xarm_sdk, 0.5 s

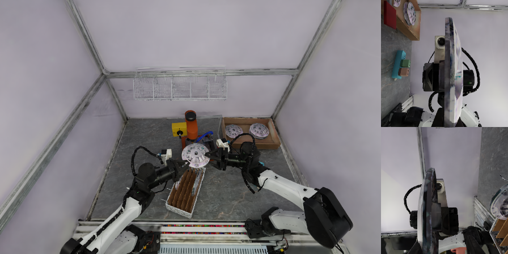R 267 -46 249, 25 97 -4, -5 -2 -100, 42. L 239 45 262, 38 -93 -2, 2 -1 100, 6. Camera -93 58 882, 66 -5 -75, -10 -99 -2
right.set_servo_cartesian([266.9, -46.3, 248.7, -92.0, 2.3, -14.6])
right.set_gripper_position(386)
left.set_servo_cartesian([239.1, 45.1, 261.9, 91.2, 0.8, 22.2])
left.set_gripper_position(54)

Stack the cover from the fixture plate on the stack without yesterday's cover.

right.set_servo_cartesian([273.2, -45.6, 261.3, -90.5, 0.4, -15.3])
right.set_gripper_position(0)
left.set_servo_cartesian([238.8, 45.1, 260.0, 91.5, 1.0, 22.1])
left.set_gripper_position(0)
